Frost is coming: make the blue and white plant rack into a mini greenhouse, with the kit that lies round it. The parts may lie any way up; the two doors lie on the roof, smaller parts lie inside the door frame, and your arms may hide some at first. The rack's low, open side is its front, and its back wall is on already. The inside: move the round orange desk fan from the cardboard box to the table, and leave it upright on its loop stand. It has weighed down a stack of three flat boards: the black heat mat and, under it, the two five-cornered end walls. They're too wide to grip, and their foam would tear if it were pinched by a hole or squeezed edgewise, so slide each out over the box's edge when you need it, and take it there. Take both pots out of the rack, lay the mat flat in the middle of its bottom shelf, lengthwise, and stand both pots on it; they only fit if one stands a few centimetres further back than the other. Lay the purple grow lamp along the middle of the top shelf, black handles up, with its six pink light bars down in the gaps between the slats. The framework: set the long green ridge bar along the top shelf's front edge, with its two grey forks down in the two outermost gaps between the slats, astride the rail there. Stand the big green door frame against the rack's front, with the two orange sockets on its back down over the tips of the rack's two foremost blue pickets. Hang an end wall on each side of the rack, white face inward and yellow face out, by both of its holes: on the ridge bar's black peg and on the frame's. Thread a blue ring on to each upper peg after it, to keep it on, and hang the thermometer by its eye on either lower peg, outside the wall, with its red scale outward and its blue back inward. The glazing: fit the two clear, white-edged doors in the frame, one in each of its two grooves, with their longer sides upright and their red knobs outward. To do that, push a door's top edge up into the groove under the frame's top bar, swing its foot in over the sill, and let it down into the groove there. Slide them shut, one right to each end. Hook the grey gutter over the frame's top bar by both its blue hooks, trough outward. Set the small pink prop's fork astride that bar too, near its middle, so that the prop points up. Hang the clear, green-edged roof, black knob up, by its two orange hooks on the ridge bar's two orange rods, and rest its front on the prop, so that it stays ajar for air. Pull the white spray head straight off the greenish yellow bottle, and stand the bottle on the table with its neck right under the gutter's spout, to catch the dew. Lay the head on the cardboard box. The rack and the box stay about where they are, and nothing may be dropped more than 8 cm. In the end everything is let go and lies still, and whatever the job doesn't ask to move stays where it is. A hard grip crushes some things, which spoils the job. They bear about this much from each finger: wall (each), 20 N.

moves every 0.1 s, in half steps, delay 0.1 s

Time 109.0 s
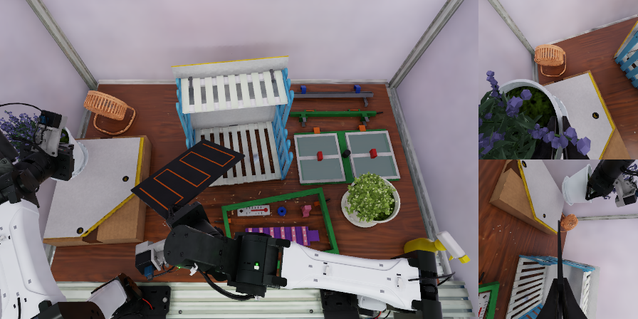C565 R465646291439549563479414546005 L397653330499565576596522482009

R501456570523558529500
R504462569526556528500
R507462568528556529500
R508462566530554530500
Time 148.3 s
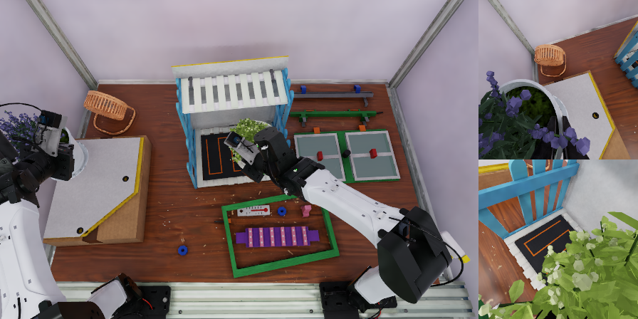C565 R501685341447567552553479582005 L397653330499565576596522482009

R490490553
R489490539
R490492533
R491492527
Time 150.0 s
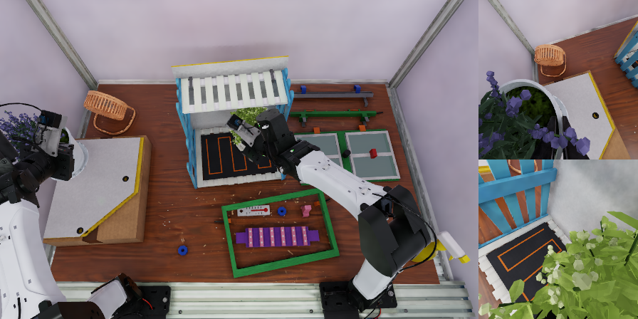C565 R501686354446564554554477581005 L397653330499565576596522482009

R498512499
R499510497
R500510496
R501510494
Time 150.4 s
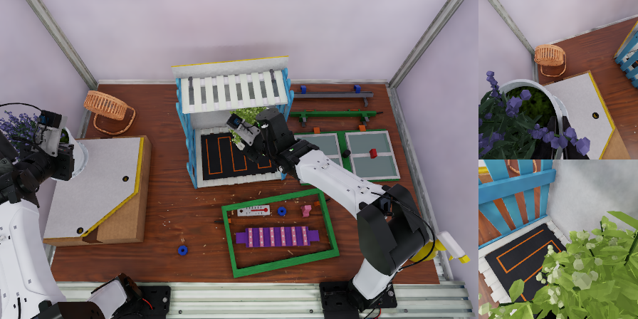C565 R500686355446564554554477581005 L397653330499565576596522482009

R501510494
R501510494
R501510494
R501510494
R501510494
R501510494
R501510494
R501510494
R501510494
R501510494
R501510494
R503508495
R503510495
R503508495
R501510494496500498535
R503508495496500498535
R503502499500502496524
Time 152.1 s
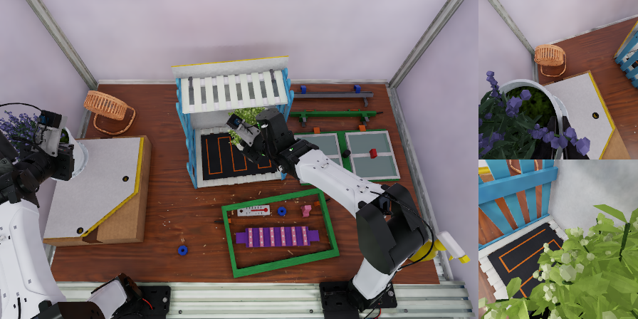C565 R500688354445566551553481582027 L397653330499565576596522482009

R504484506508502497500
R504482506510502498500
R505482507510502498500
R505482507508502497500
R504484506507502499500
R502484505507500499500
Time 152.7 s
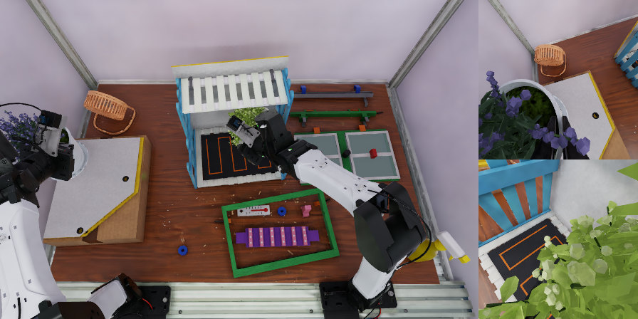C565 R500689354446567551554481582039 L397653330499565576596522482009

R501484503506500501500
R499484502
R499484502
R497490501
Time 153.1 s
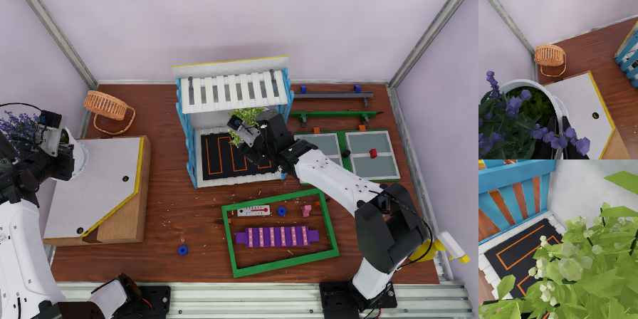C565 R501688355447567553554479581039 L397653330499565576596522482009

R497496501
hold
hold
hold
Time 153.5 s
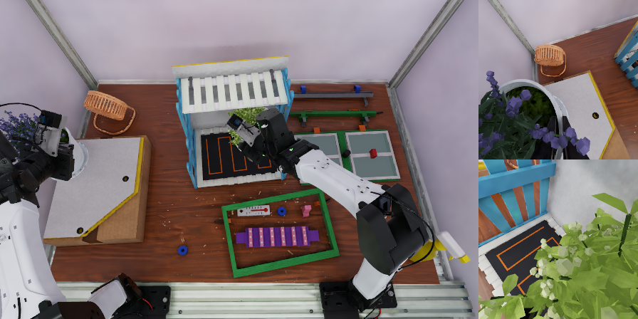C565 R501687355447566553554478581039 L397653330499565576596522482009

hold
hold
hold
R512496486496498498500 L529500492496506498492
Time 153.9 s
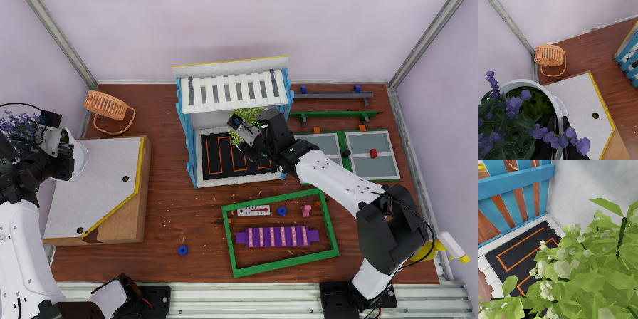C565 R501687355446565553554478581039 L397653330499565576596522482009

R523488471495498497500 L557498484495512497492
R532482458491498496500 L582498474491516496492
R527480464493498496500 L571498473491512496492
R531482464492496494500 L571498470493510496492
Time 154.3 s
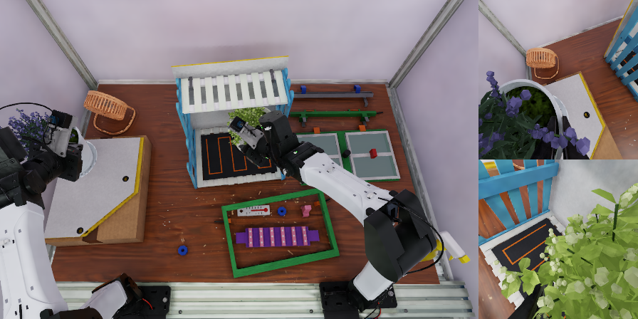C565 R503686352447566553554478582039 L403653330504566575595522477009

R536490458491494491500 L571500470492510498492
R542494451490494488500 L577500471492512498492
R549490442488488483500 L583498467492516498492
R553488437488484479500 L578498465492514498492
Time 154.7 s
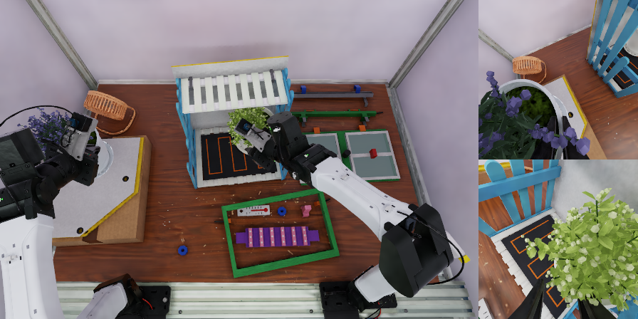C565 R508680346447568551552477583039 L418649327512565575591522466009

R558494433486480475500 L575500466491514500492
R563498426485476472500 L575494466491514500492
R566500421484472470500 L573490465493514501492
R564498420484470470500 L569486465496514500492
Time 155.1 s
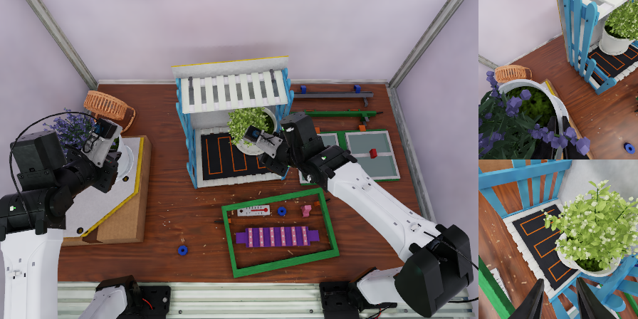C565 R516676338450573546542474587039 L432648322522567571586521454009

R565492418484470470500 L568476467499514502492
R566486421486470471500 L568468467502514501492
R564480425486470473500 L567466468502514501492
R564476425486470475500 L565468467502514501492
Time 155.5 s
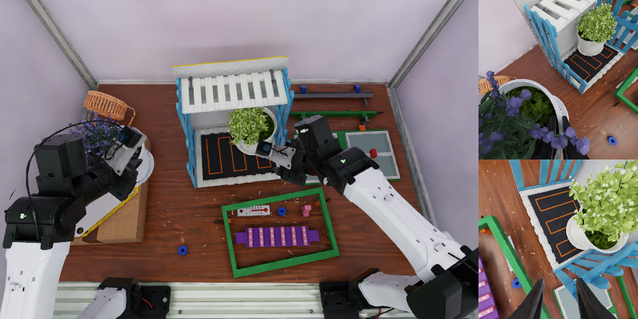C565 R526674328456582537528473592039 L445645317531567567579521443009

R563478422485470477500 L565472467502514501492
R561480421483470476500 L564474469502514501492
R560480425482472478500 L566476470502514501492
R555478429483474480500 L567476473504512500492
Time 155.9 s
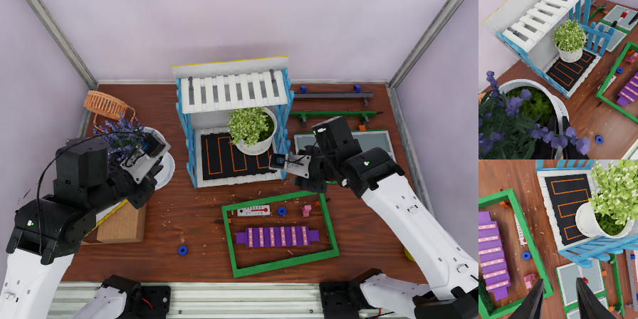C565 R535669320461587530513473595039 L459642312541566563571521432009

R555478434484478483500 L570478476504512500492
R538486445486484488500 L541484489
R518488469491492496500 L543482499505502498492
R502490487495498502500 L551480501508504497492
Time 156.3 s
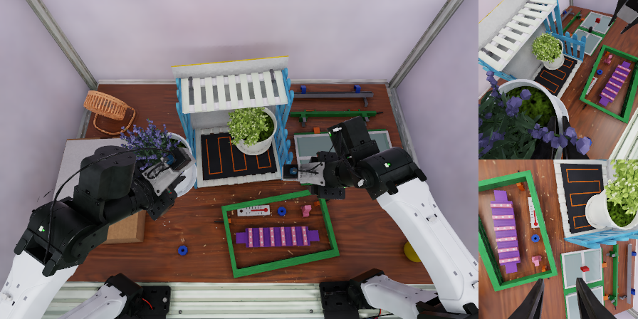C565 R542666314465590525504474597039 L470640305549566557561521424009

R496488504497504505500 L572478498511508496492
R495488506497506505500 L559476502512506495492
R494488504497504505500 L558480509512500493492
R495492502496504504500 L563484513513496491492
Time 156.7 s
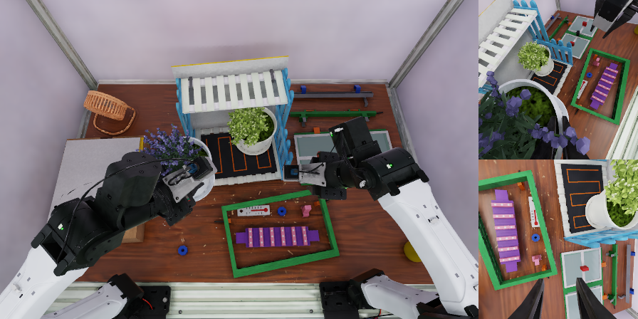C565 R543666314465590526503474596039 L481640302554565553554521419009

R496494498496502503500 L579492512513498491492
R496494498495502502500 L560496514509496491492
R497494496495502502500 L548520519505488494492
R497496496495502502500 L543542521504482496492
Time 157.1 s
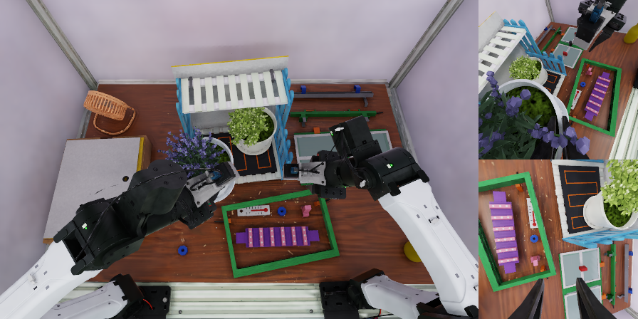C565 R542665315465589527504473596039 L492639300559561552551521417009

R499504493493502501500 L552560521504480497492
R501508494491500500500 L541546520504484497492
R500506496 L524540523504482500492
R501504498 L511532523504482500492
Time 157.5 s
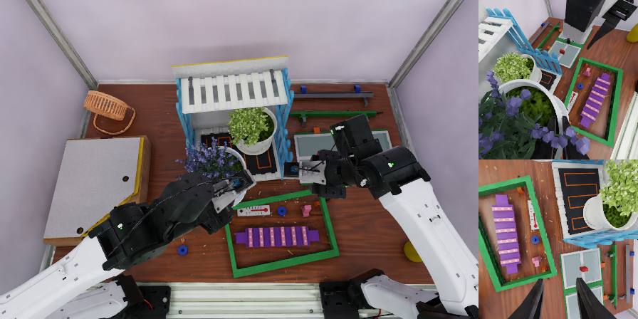C565 R542664314464590525505475597039 L499649300557563553553520418009

L508536520505484503492
L505534516503486504492
L504534515503488504492
L502530514503488504492
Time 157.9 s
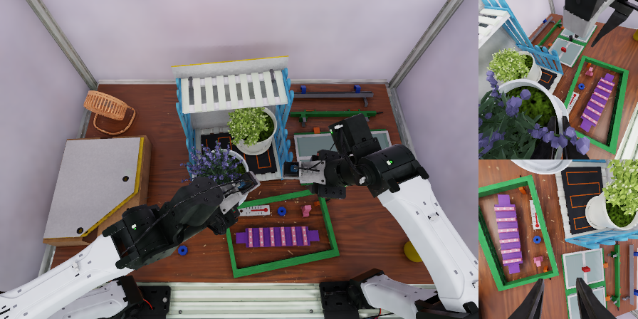C565 R542665314464590524505476597039 L501653301555563554556520420009

L503528513503488504492
L503528513503488504492
L503526513502490505492
L501526512504490506492
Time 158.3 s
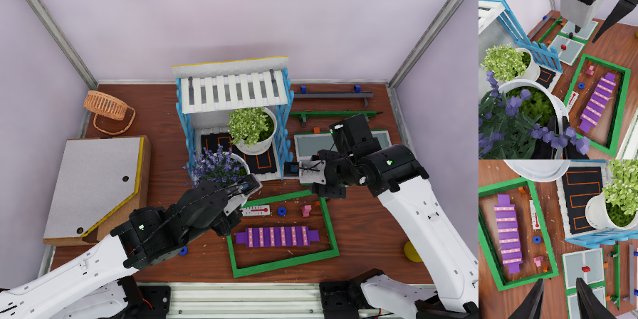C565 R542665314464590524505476597039 L502657301554564554557520420009

L498526513504490506492
L499528511504490506492
L496522512504490506492
L496516512504490504492
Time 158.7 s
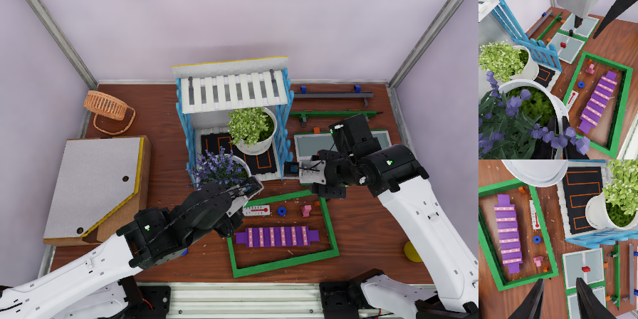C565 R542665314464590524505476597039 L503659301553565554557520420009

L494512513504490504492
L494510513505490503492
L494510513504490504492
L492510512504492504492
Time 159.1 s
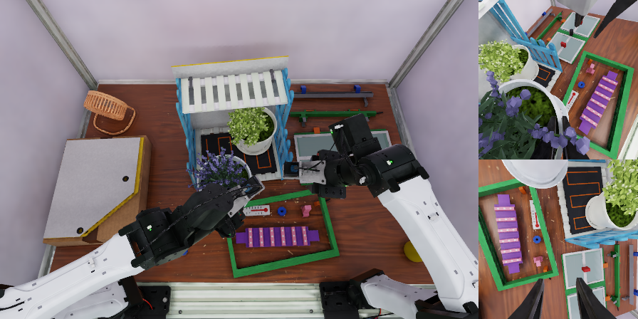C565 R542665314464590524505476597039 L503660301553565555557521421009

L493508510503492504492
L495508506501494503492
L497504505
hold
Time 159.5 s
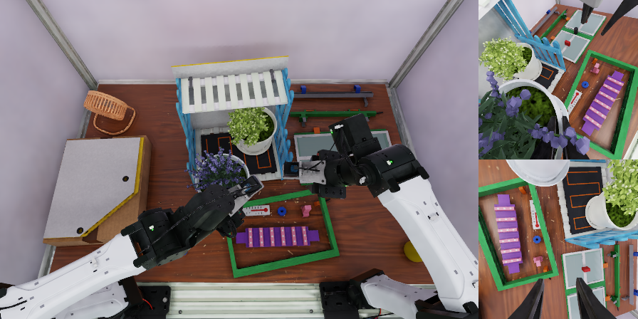C565 R542665314464590524505476597039 L502661302550565558560522423009

hold
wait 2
L506502528504508502492
L512506557507514504492
L515506556507516504492
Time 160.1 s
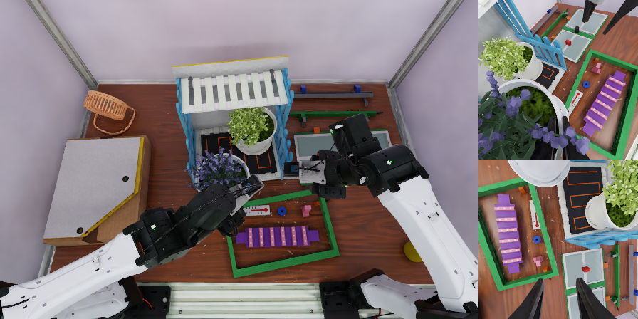C565 R542665314464590524505476597039 L502662304549565558560523423009

L513508564508512502492
L514504563510510498492
L515496554509510495492
L508516551507506495492
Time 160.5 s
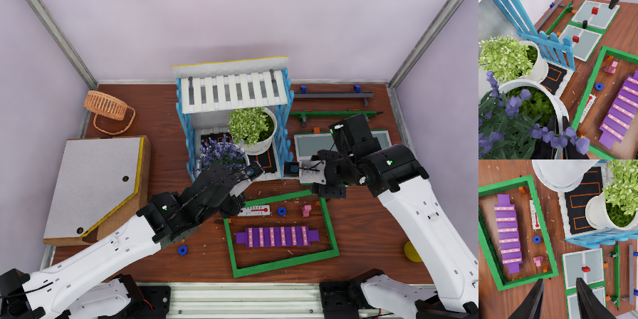C565 R542665314464590524505476597039 L502667314547567558558527423009

L506528537505504494492
L506530528505504494492
L504538515501504498492
L502534510498506499492
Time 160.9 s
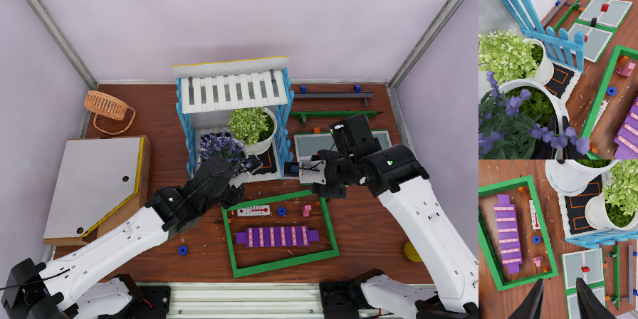C565 R542665314464590524505476597039 L501672320546565560560528425009

L501526507498506499492
L499522506
L500520504498506499492
L499518502
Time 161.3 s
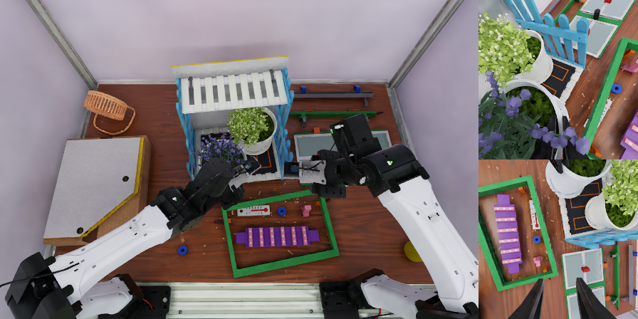C565 R542665314464590524505476597039 L501678321545567560560527425009

L502518501497506501492
L500518500
L499518502
L500516500
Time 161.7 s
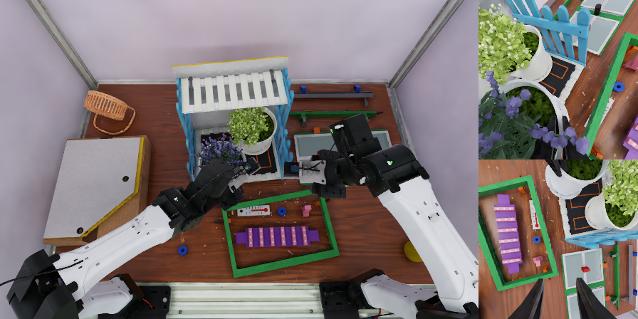C565 R542665314464590524505476597039 L500680321544567559559527424009

L500510500
L502504501
hold
hold
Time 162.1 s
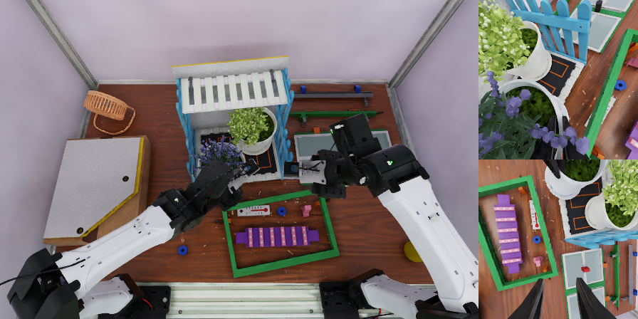C565 R542665314464590524505476597039 L500682321544568559559527424009

hold
L503504499
L503502499
hold
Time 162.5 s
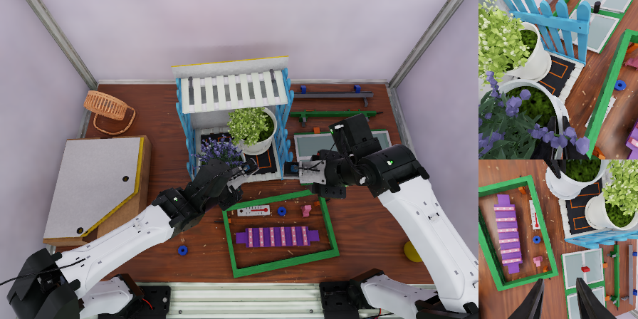C565 R542665314464590524505476597039 L500682322545567558558527423009

hold
hold
hold
L500502522500504500492
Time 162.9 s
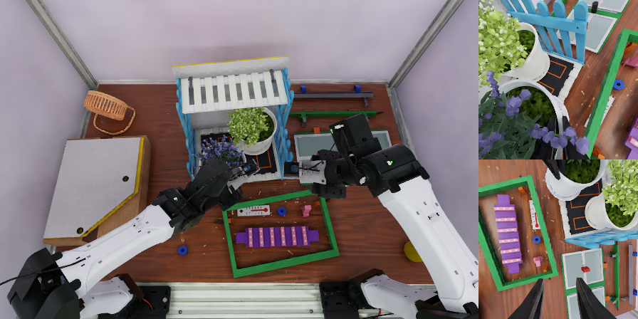C565 R542665314464590524505476597039 L500682321546568557557527422009

L498504544503508499492
L491508558503506499492
L494498557504504497492
L506480543507504495492
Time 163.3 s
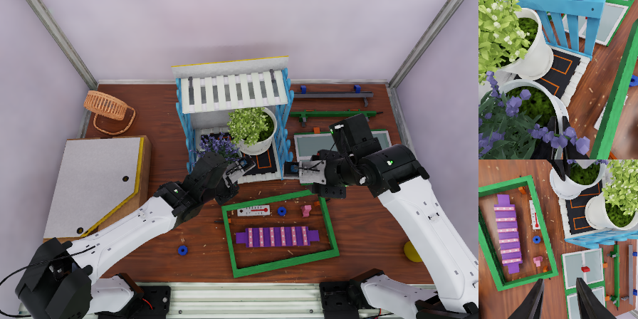C565 R542665314464590524505476597039 L497687327545570556557526422009

L503484535504502496492
L504484529
L500486531504500497492
L499488529
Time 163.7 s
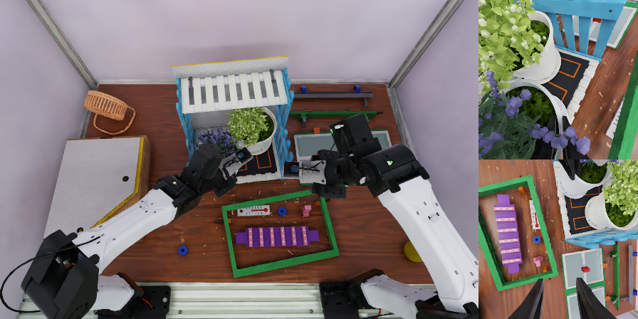C565 R542665314464590524505476597039 L496687331546569556557527422009

L501488521
L502492514
L501498512501498498492
L501504512
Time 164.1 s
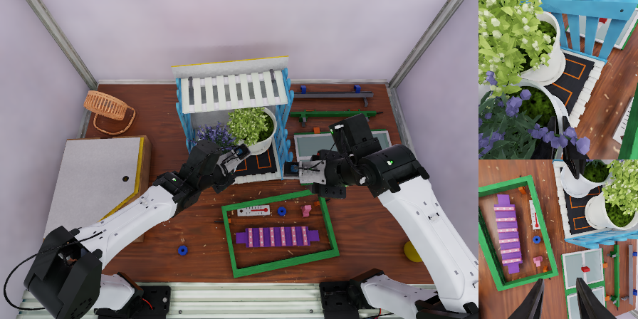C565 R542665314464590524505476597039 L495687334546568557557527422009

L499508511498498499492
L498510508
L498508504
L497510501
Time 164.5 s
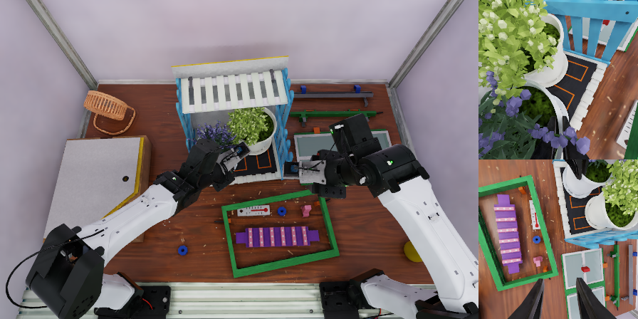C565 R542665314464590524505476597039 L495687336546567558558527423009

L498510499
L498510499
L498510499
L498508499
L498508499
L498508499
L498508499
L498508499
L499508497
L497508496
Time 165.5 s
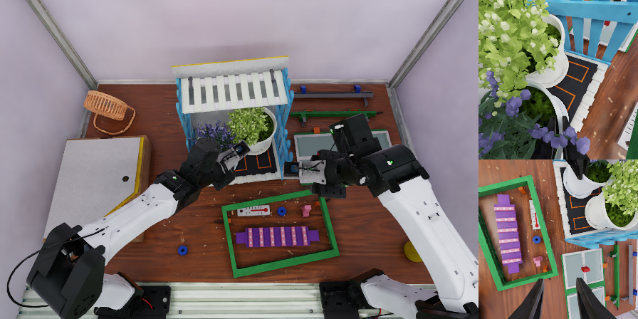C565 R542665314464590524505476597039 L496687337546567558558527423009

L497508496
L497508496496498503532
L497508496496498503532
L498506495496498503524
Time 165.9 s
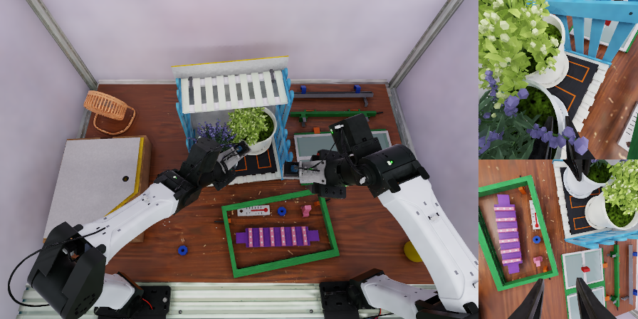C565 R542665314464590524505476597039 L496688337546567558558527423027

L498498495
L498494495
L500494496
L500492496
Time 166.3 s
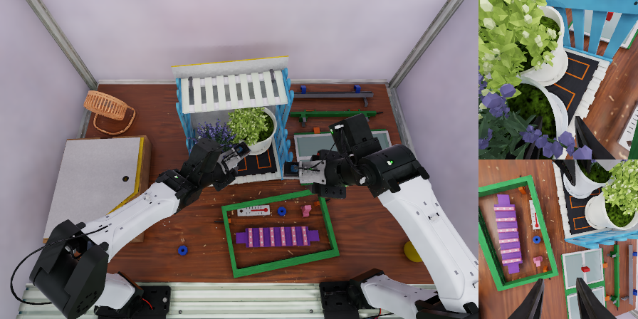C565 R542665314464590524505476597039 L495689337545568557558527423039

L501490498
L498490499
L498490499
L500492500
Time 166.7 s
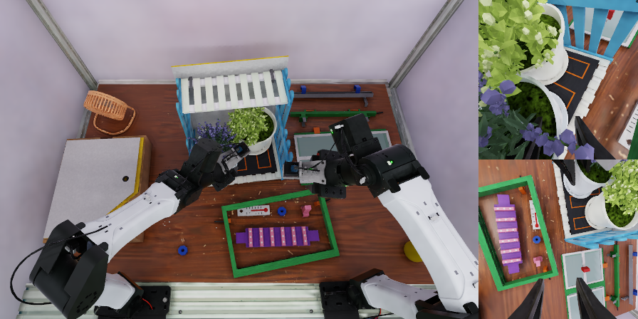C565 R542665314464590524505476597039 L495690336544569557558526423039

L502492501
L502496501
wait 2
R502498505503502499500 L485490477496502503500
R503498513505504498500 L467482455493502505500
